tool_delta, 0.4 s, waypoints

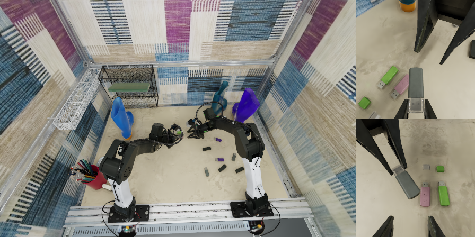R 61 823 546, -83 55 -3, -3 2 100, 40. L -21 818 519, 68 55 48, 57 2 -82, 17. Camera 896, -1 77 64, 100 1 0

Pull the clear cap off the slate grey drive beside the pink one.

R497498520500500501499 L485486506456500524485
